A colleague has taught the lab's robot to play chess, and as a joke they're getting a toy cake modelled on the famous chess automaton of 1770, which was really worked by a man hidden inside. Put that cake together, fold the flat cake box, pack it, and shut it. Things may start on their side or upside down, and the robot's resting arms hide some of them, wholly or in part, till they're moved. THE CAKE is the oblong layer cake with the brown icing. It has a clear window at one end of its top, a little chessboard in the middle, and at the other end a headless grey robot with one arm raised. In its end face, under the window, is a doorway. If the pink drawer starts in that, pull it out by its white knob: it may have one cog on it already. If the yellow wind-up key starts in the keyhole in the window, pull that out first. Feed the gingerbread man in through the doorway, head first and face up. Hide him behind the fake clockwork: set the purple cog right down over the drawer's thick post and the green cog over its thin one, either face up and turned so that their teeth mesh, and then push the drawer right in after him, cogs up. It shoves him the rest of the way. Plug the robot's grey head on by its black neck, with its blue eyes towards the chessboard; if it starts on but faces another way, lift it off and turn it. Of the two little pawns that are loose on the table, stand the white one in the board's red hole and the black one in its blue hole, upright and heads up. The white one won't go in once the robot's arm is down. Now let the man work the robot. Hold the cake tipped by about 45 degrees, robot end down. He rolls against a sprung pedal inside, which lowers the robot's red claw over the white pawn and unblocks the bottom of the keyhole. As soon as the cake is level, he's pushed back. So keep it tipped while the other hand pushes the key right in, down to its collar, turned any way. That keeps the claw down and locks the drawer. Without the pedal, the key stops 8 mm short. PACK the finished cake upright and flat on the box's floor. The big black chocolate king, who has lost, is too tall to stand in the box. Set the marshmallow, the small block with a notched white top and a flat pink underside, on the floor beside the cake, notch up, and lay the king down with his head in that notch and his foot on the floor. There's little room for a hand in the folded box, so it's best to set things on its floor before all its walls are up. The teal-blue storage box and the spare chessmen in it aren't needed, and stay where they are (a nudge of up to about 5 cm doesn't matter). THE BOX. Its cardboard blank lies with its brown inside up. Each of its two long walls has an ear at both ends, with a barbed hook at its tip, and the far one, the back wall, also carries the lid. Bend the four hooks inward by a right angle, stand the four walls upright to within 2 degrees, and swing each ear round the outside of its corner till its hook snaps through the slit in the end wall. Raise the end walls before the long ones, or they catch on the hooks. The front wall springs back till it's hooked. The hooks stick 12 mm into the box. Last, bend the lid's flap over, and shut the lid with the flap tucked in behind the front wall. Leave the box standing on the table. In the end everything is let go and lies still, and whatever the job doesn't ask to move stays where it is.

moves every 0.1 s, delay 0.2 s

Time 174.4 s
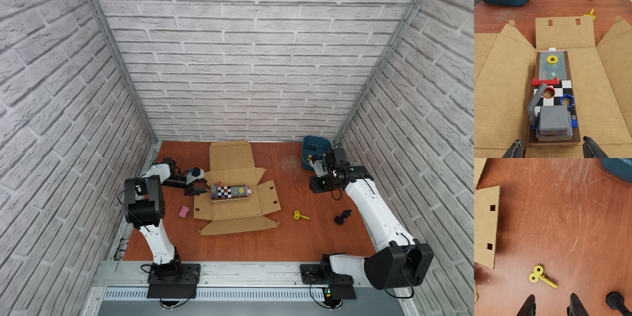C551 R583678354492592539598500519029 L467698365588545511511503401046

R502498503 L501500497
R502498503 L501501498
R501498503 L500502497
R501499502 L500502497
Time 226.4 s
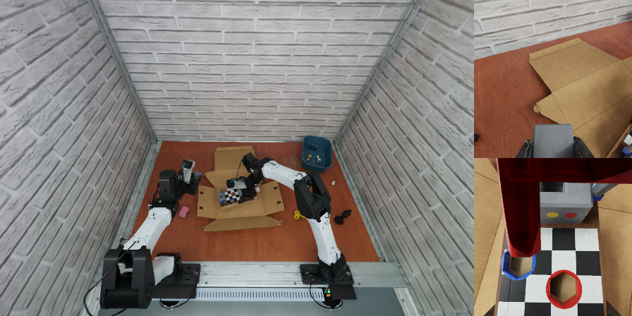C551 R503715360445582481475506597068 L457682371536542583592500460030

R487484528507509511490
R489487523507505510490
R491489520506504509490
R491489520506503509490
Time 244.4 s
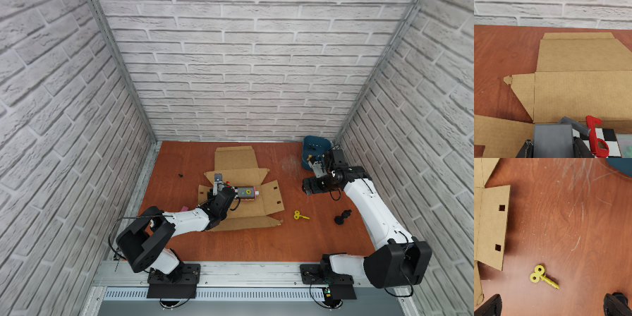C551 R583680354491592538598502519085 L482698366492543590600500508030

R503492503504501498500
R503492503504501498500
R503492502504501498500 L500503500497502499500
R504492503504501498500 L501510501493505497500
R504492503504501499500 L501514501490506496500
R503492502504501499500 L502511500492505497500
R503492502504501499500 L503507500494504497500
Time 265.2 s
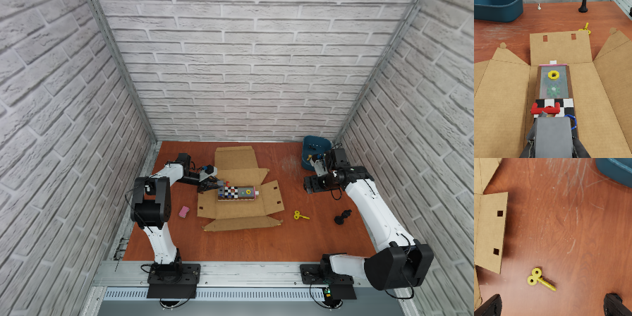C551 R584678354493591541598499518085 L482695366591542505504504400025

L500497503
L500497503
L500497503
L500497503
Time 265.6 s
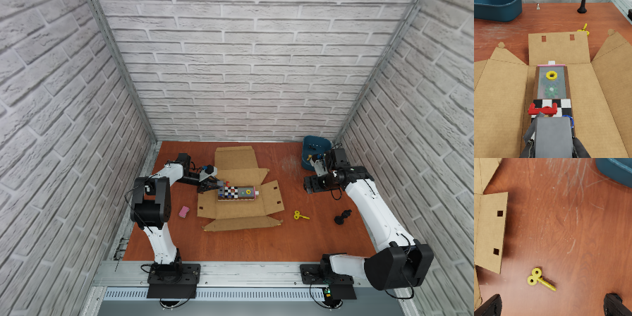C551 R584678354493591541598499518085 L482695366591542505504502400026

L500497503
L500497503
L500497503
L500497503
L500498502
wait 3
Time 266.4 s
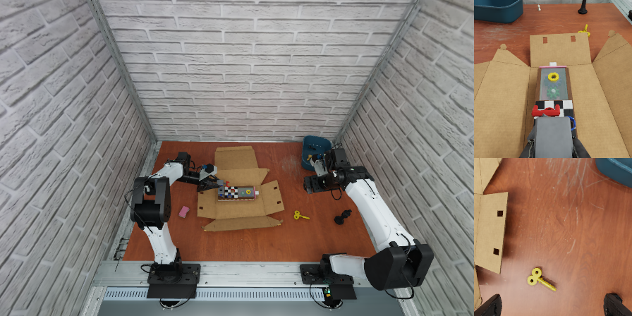C551 R584678354493591541598499518085 L482694367591542505504503400026

L495501491499494500500
L491501481499487499500
L489501477500480499500
L488498485502474500500
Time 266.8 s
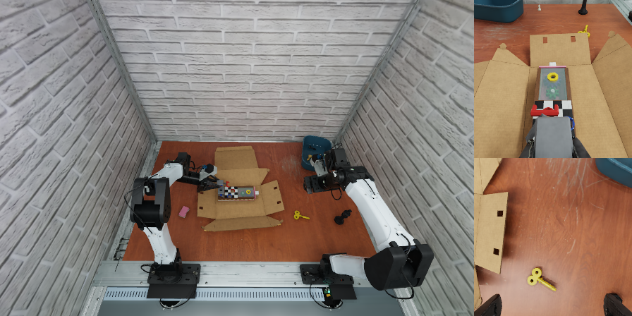C551 R584678354493591541598499518085 L482695363591542507507500400026

L488498499504471500500
L488500507503469501500
L489500512503467501500
L489499514503466501500
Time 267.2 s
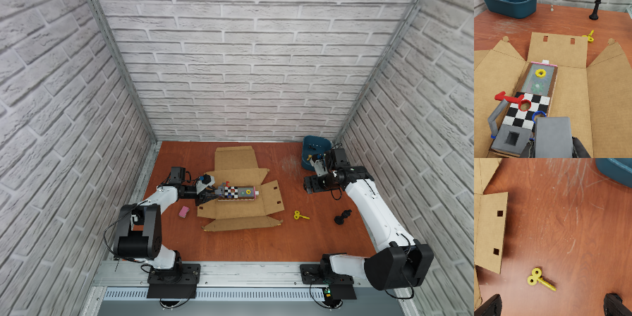C551 R584678354493591541598499518085 L480694353588541523527498404026

L491497514503466500500
L490496516504465500500
L489496517504464499500
L488496518503463499500
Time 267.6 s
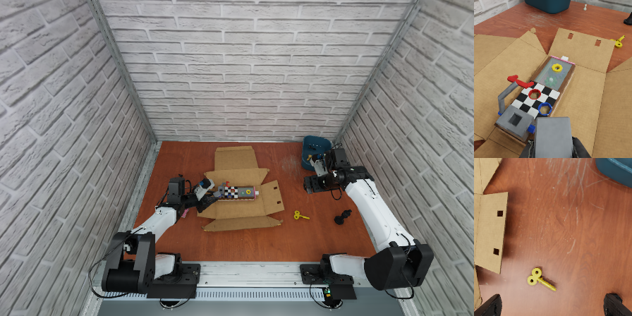C551 R584678354493591541598499518085 L480695351578543546552497414026

L486495519503462499500
L485495520504461499500
L483496521504460499500
L482496522504459499500
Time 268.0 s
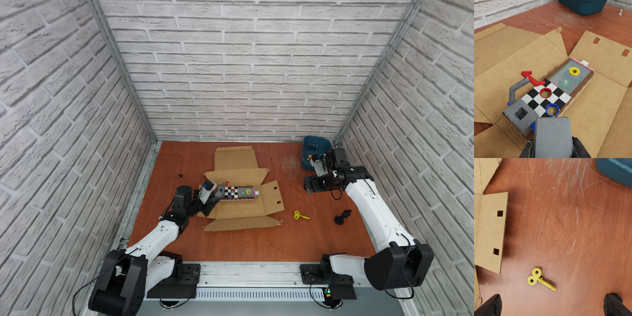C551 R584678354493591541598499518085 L481695351563544564572497431026

L481495524505459499500
L481494524505458499500
L482493527505458499500
L484486530507458498500
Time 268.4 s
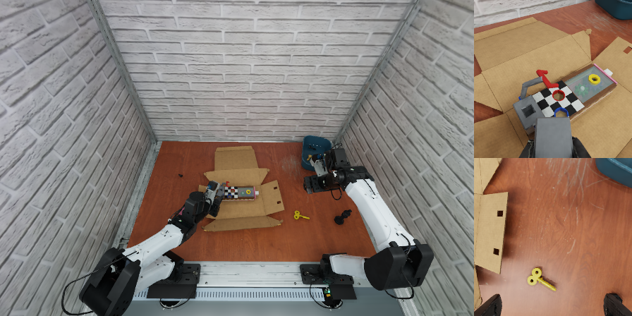C551 R584678354493591541598499518085 L483697353543547577588498453026

L486482534509461497500
L487484533508465497500
L487487529508470498500
L487488520507477498500
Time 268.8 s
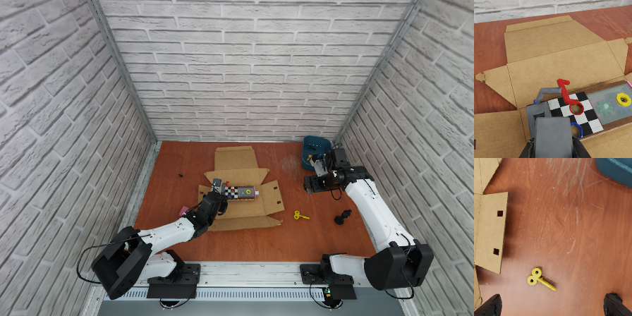C551 R584678354493591541598499518085 L484697359518548586598500480026

L487495513506483499500
L487500509506487500500
L489504508505490501500
L492502508506492500500
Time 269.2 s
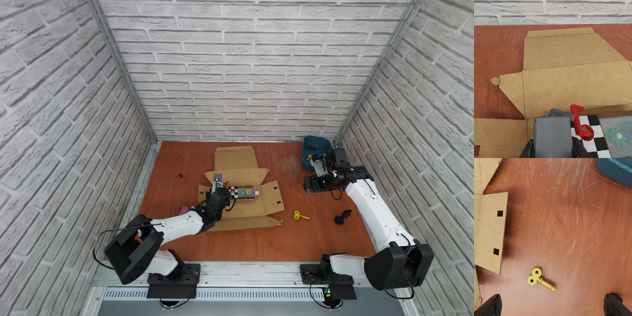C551 R584678354493591541598499518085 L484696363504546589600498496026

L493501508506492499500
L493502508506492499500
L492502507506493500500
L491499506506493500500
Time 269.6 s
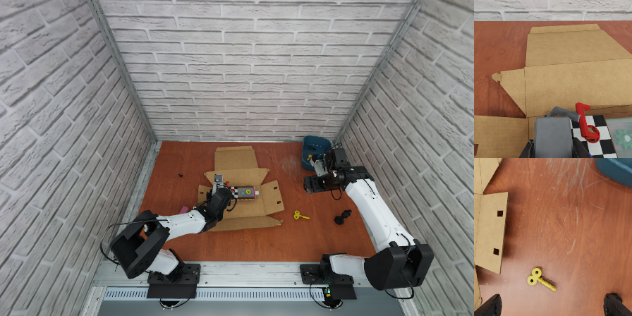C551 R584678354493591541598499518085 L484699364502546589600499498026

L491496505506493500500
L490497504506493501500
L490497503505493501500
L490498503505494501500
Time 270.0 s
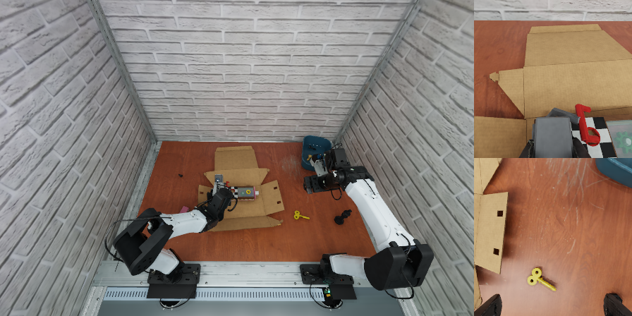C551 R584678354493591541598499518085 L484699365502546589600498499026

L490498503505494501500
L490498503505494501500
L490498503505494501500
L490499503504494501500
L490499503504494501500
L490499503504494501500
L490499503504494501500
L490499503504494501500
L490499503504494501500
L491500502504494501500
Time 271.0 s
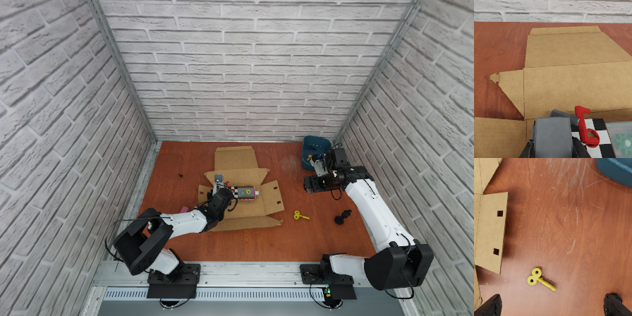C551 R584678354493591541598499518085 L484699365501545589600498499026

L492500502503496501500
L495499501502497501500
L497498501
L497499501
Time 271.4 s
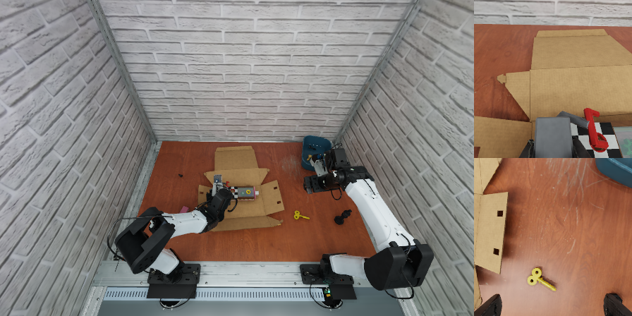C551 R584678354493591541598499518085 L482699366498543590600499503026

L498499501
L498499501
L498499501
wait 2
L498499501
L499500501502499500500
L500503501504500501500
L502506501506500502500
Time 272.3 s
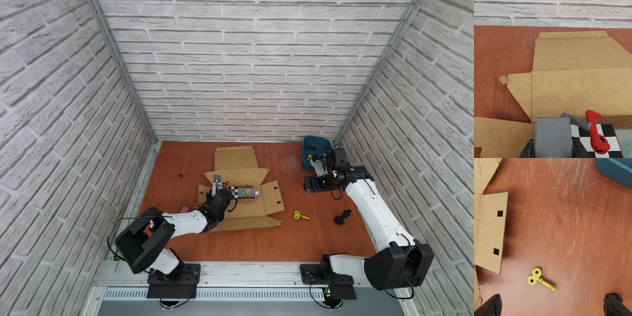C551 R584678354493591541598499518085 L482699366497542591600499504026

L502508500508501503500
L504503500509501502500
L503497501509501501500
L503493502507501500500
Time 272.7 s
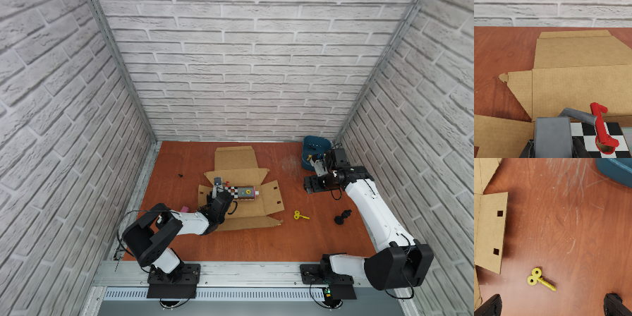C551 R584678354493591541598499518085 L482703366496538592600501504026

L502493502505501500500
L502494501503501500500
L502498500
hold
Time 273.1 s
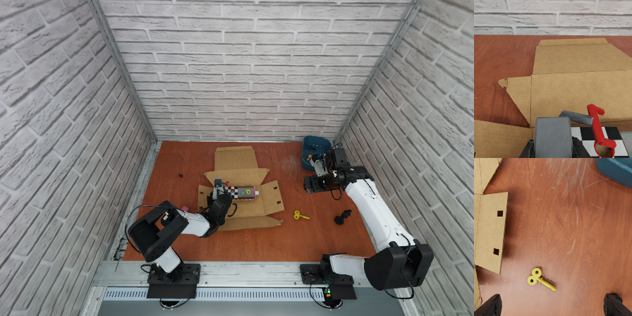C551 R584678354493591541598499518085 L482702366496533594600500504026

hold
hold
L501501499
hold
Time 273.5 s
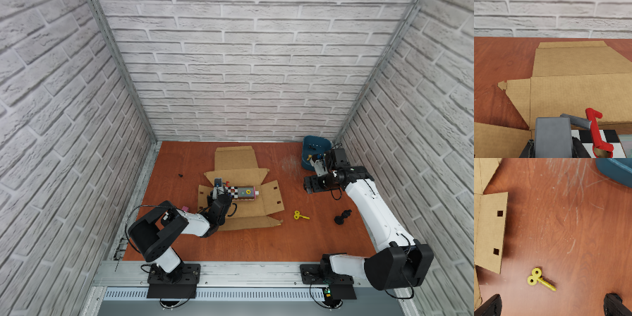C551 R584678354493591541598499518085 L483701366497532595600500504026

hold
hold
hold
L500503499
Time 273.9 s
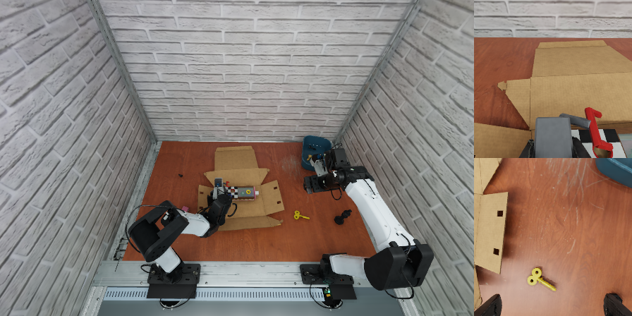C551 R584678354493591541598499518085 L483701366497532595600500503026

L500505499499500501500
L500507500
L500507500499499501500
L500507501
L500507501499499500500
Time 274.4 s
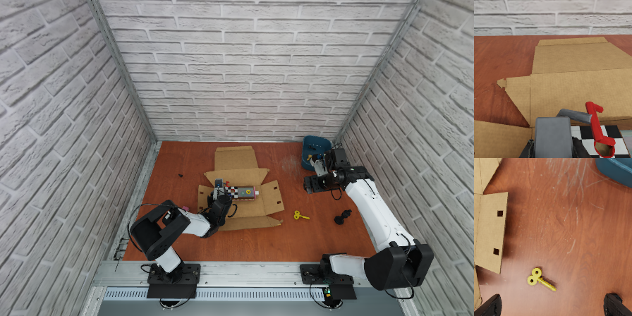C551 R584678354493591541598499518085 L483703366496533594600502503026

L500507501
L500507501499498499500
L500504501
L500502501
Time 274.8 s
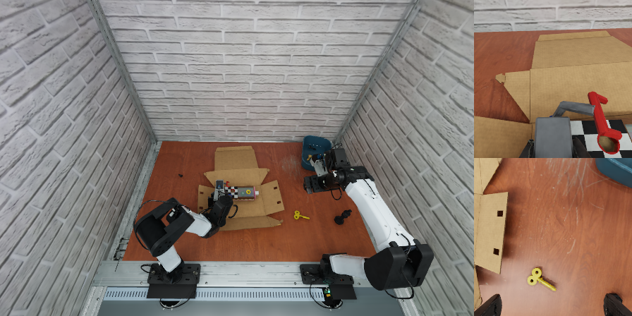C551 R584678354493591541598499518085 L483706366495534594600504503026

L500502501
L500502501
L500502501
L500502501
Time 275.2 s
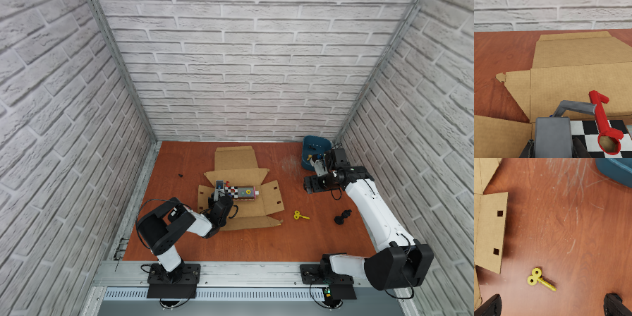C551 R584678354493591541598499518085 L483706366495534594600503504026

L500502501
L500502501
hold
hold
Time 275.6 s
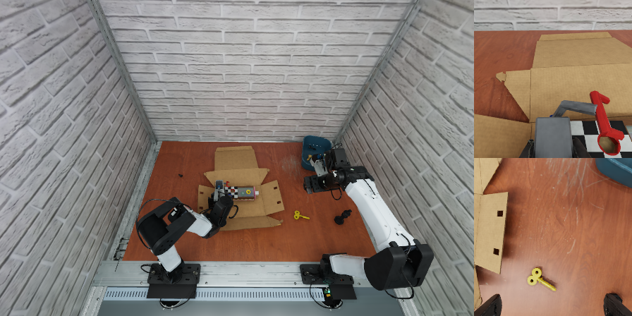C551 R584678354493591541598499518085 L483706366495534594600502505026

hold
hold
hold
hold
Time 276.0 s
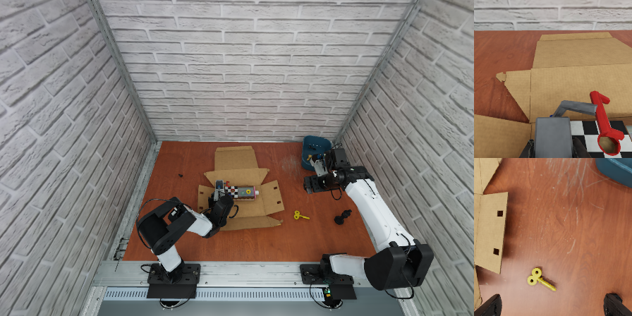C551 R584678354493591541598499518085 L483706366494534594600502505026

L500500500500500500500
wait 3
L500500500500500500514
L500500500500500500512
L500499500500500500508
L501495501
